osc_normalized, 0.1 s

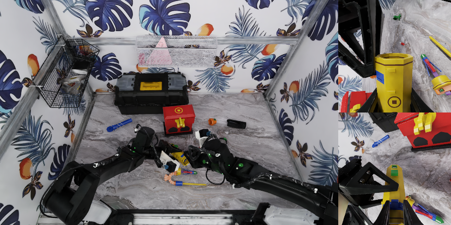R 237 -20 179, 54 63 -56, 33 -77 -54, 21. L 248 23 144, 14 -89 -44, -59 28 -75, 41. Camera -122 54 900, 63 1 -78, 1 -100 0

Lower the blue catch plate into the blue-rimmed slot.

[0.000, 0.000, 0.000, 0.000, 0.000, 0.000, 0.55, 0.000, 0.000, 0.000, 0.000, 0.000, 0.000, 1.00]
